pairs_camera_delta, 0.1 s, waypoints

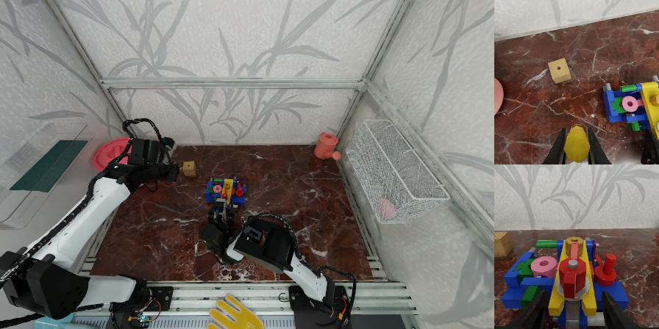R -93 165 799, 11 -73 67, 99 8 -8, 56. L -277 17 718, 14 -4 99, 98 17 -13, 17. Camera 797, 0 -64 -77

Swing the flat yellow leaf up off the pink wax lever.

R: position x=-2 y=-2 z=-2 rotation rx=-0.2 ry=-1.1 rz=-0.1 grip=+1 | L: position x=+0 y=-1 z=+1 rotation rx=+0.2 ry=+0.0 rz=-0.1 grip=-5
